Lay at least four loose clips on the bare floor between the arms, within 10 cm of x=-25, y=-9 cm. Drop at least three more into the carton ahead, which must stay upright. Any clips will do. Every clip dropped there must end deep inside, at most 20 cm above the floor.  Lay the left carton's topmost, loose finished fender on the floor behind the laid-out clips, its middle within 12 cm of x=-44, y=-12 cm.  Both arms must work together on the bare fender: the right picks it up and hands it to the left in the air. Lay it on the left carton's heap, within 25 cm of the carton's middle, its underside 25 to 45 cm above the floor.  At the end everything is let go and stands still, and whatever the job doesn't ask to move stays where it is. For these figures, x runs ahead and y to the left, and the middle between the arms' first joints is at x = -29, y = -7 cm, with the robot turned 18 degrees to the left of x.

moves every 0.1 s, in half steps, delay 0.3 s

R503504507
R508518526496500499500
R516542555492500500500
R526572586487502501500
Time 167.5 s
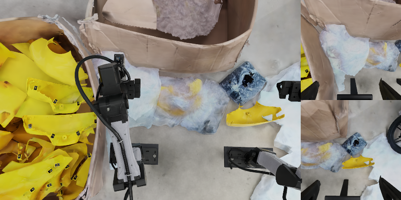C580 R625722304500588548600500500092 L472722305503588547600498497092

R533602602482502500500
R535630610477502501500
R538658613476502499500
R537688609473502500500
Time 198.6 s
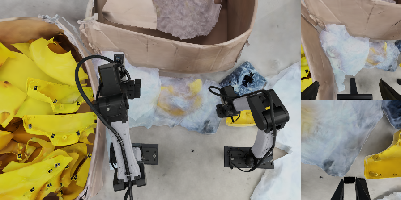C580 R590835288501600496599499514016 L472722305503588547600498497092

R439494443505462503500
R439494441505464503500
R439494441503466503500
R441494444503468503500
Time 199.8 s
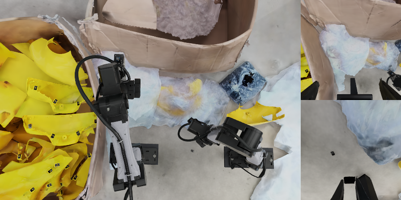C580 R563836256502600499571500570016 L472722305503588547600498497092

R460570467500478500500
R468576470500480500500
R474578472500480500500
R475578474500480502500
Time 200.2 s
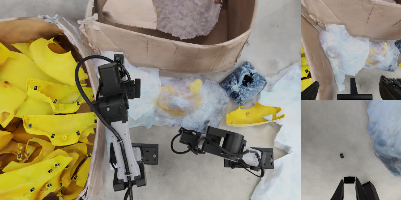C580 R556846249502600499560500580016 L472722305503588547600498497092

R478574479500480502500
R487552485500484500500
R490544490500488500500
R489540493502490502500
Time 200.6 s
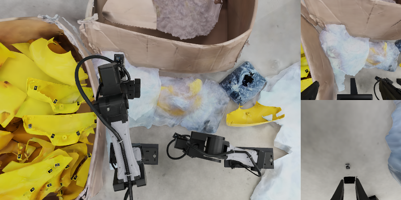C580 R552859245502600499552500585016 L472722305503588547600498497092

R491542494502492502500
R497538493500494500500
R499532496500494500500
R497526497
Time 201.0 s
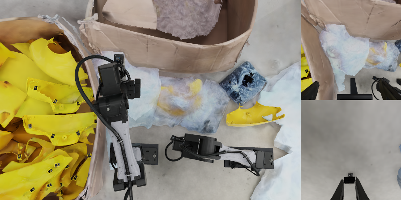C580 R550865244502600499549500587016 L472722305503588547600498497092

R497522497500494502500
R497522497
R497524495
R499524496
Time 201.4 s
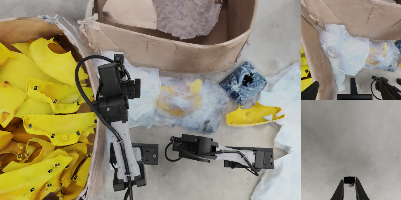C580 R550869244502600499549500587016 L472722305503588547600498497092

R499518496
R499512496
R497510497
R497508495
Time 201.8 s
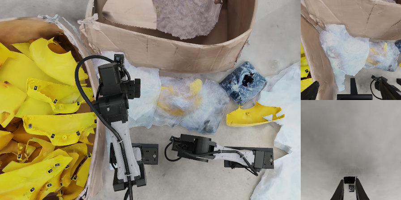C580 R551871244502600499548500588016 L472722305503588547600498497092

R499508496
R501506496
R500504498
hold
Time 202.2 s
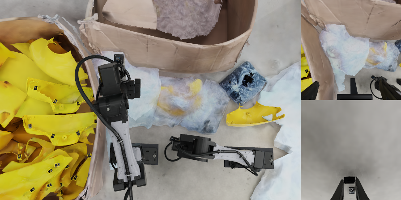C580 R550872243502600499548500588016 L472722305503588547600498497092

hold
hold
hold
hold
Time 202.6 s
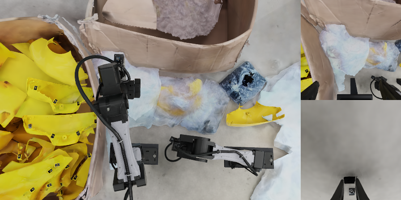C580 R550872243502600499547500588016 L472722305503588547600498497092

R500500498500500500514
R500500498500500500509
hold
hold
hold
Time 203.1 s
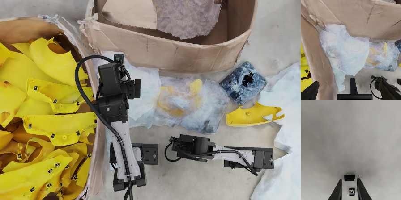C580 R550872243501600499546500589027 L472722305503588547600498497092

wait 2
R500470500
R502440500
R506396512500502502500
R499362524501504504500
R500350539502506509500
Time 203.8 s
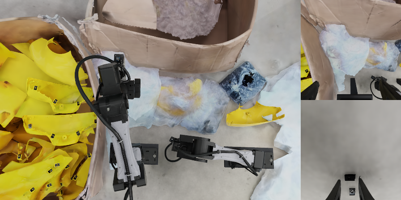C580 R552870243503600499546499589026 L472722305503588547600498497092

R509352553502508509500
R536374569503508507500
R553392582503508507500
R562430581501506504500
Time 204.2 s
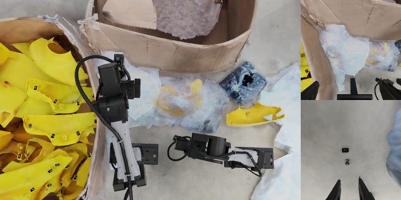C580 R555848247503600499549499587026 L472722305503588547600498497092

R559456575502502502500
R557474566500498500500
R561482565500498500500
R558486568
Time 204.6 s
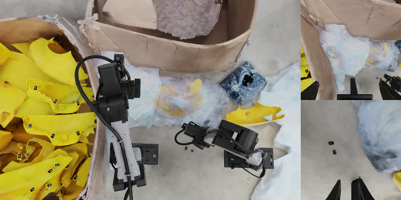C580 R563835260501600499557500582026 L472722305503588547600498497092

R559488566502496502500
R559488565502496502500
R559488566502498500500
R556488570
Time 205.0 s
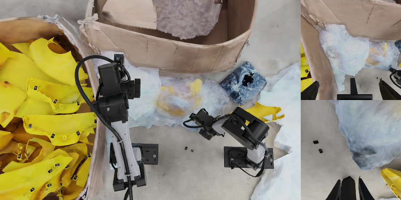C580 R573835271502600498560501580026 L472722305503588547600498497092

R553488575503498503500
R552490579505498503500
R555494574
R556498570500498500500
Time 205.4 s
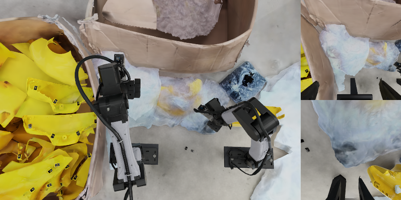C580 R583834281501600498563501578026 L472722305503588547600498497092

R559500566500498498500
R560498569500500498500
R560496569
R562498571500500500500
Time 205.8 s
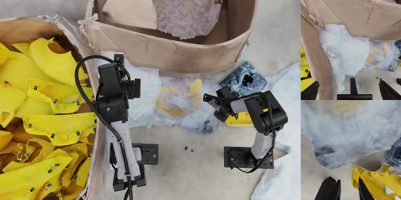C580 R591834291500600499565501576026 L472722305503588547600498497092

R562498569500500500500
R563498567500502498500
R563498567500502498500
R562498569500502498500
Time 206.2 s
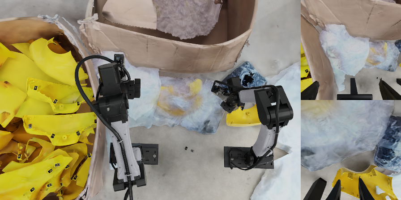C580 R601834304500600499568501574026 L472722305503588547600498497092

R564498570500504498500
R565498568
R565498568502504498500
R567502566502504498500
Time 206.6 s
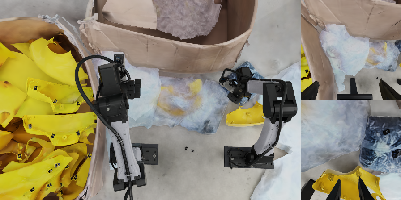C580 R609834314500600498570501572026 L472722305503588547600498497092

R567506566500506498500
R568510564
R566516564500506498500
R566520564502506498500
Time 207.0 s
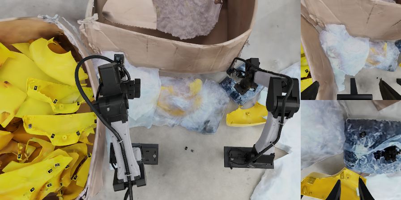C580 R619835327500600499572501569026 L472722305503588547600498497092

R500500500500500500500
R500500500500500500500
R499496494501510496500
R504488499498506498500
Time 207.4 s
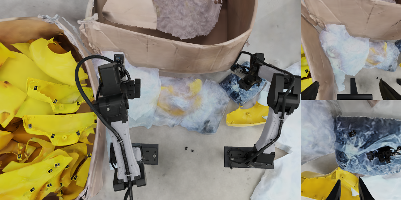C580 R624838330496600494569507572026 L472722305503588547600498497092

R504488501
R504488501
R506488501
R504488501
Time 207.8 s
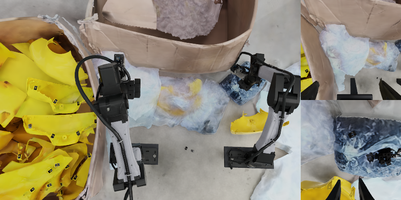C580 R623839330498600495571505570026 L472722305503588547600498497092

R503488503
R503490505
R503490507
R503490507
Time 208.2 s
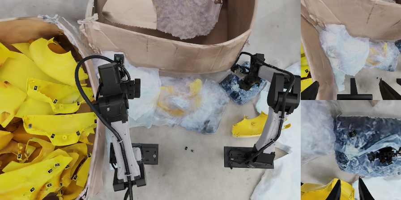C580 R623839329498600494572506569026 L472722305503588547600498497092

R503490507
R530490496505508497500
R557492484507518495500
R569498475505532495500
R576506472501542496500
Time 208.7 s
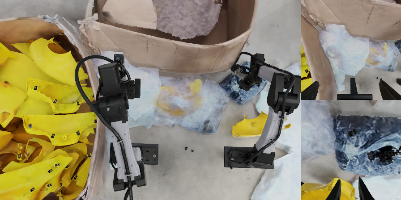C580 R624838329498600495572505569026 L472722305503588547600498497092

R558510480500548498500
R539510490500552498500
R526510495500554498500
R522512501500558500500
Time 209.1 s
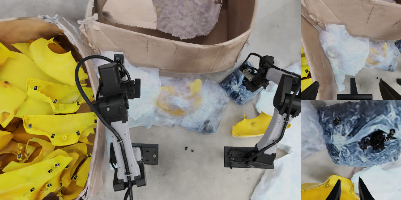C580 R633837327500600498582502557026 L472722305503588547600498497092

R521514505500560500500
R523514509500562500500
R519520506498562500500
R516526502496562501500
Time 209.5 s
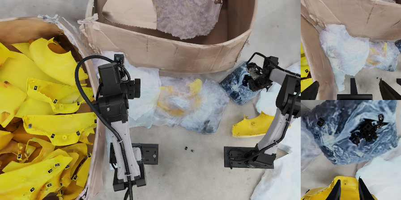C580 R638836328501600499595500531026 L472722305503588547600498497092

R515530499493562503500
R513536495493562503500
R513536495493562503500
R512536494493562503500
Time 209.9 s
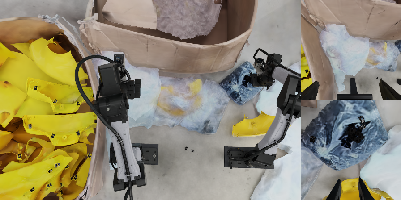C580 R640835332501600501600499502026 L472722305503588547600498497092

R513536497493562503500
R513536499493562503500
R511536496493562503500
R511536496495564503500
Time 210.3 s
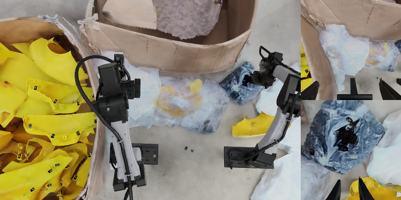C580 R641836334501600501596499474026 L472722305503588547600498497092

R511538496493564503500
R511538496493564503500
R511540498493562503500
R511538496495562503500
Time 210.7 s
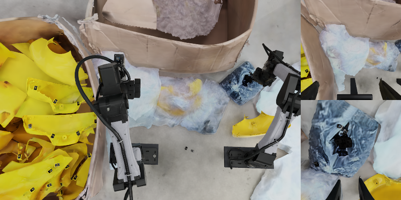C580 R642836336501600501585500447026 L472722305503588547600498497092

R511540496495562503500
R511538496493564505500
R509540496493564505500
R509542498495562505500
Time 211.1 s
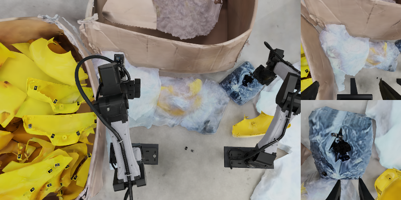C580 R644837338501600501566500425026 L472722305503588547600498497092

R507542497495562505500
R507544495495562505500
R507544497495564505500
R505546495493564505500
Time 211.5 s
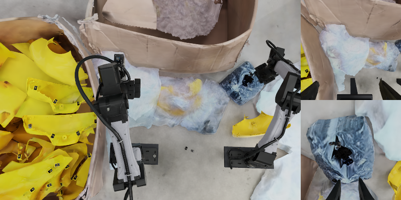C580 R645838340501600501541500409026 L472722305503588547600498497092

R503548495495564505500
R503550495495562505500
R501552494495562505500
R501552494495562505500
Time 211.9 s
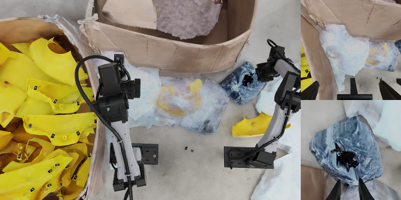C580 R646839343501600501513501401026 L472722305503588547600498497092

R500556492494562507500
R498558491494560507500
R497554487492546506500
R497552485492532506500
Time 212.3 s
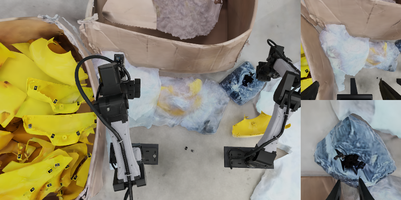C580 R646842344501600501487502401026 L472722305503588547600498497092

R497552485493520505500
R497554485495514505500
R496556481493512505500
R496556481493510505500
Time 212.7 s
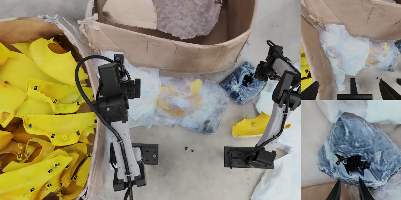C580 R646845346500600501466501406026 L472722305503588547600498497092

R498550483495508505500
R497544485495506503500
R497540485495504503500
R497538485497502503500
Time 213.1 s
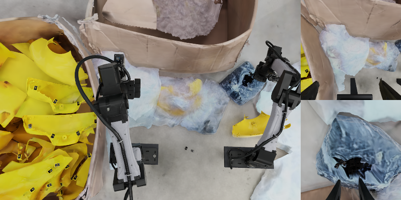C580 R646848345500600500462500408026 L472722305503588547600498497092

R497538485
R498538483495502503500
R496534481493502505500
R499522487
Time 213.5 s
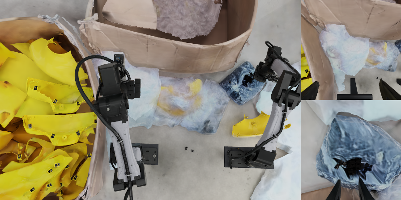C580 R646848346500600501461501408026 L472722305503588547600498497092

R502504500
R505496505
R503496505
hold
